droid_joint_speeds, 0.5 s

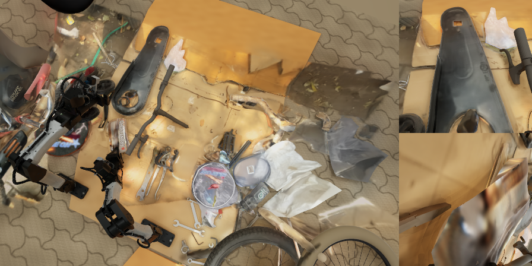R joints 62 118 60 19 24 -73, 293 134 33, 69 45 -57, 47 33 82, 36. L joints -2 105 92 -14 0 0, 556 258 267, 89 -3 -45, -3 -100 0, 81. Camera 374 -357 1244, 18 9 -98, 45 -90 0

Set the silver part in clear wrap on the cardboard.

[0.00, 0.00, 0.00, 0.01, 0.00, 0.00, 0.47, 0.00, 0.00, 0.00, 0.00, 0.00, 0.00, 0.13]
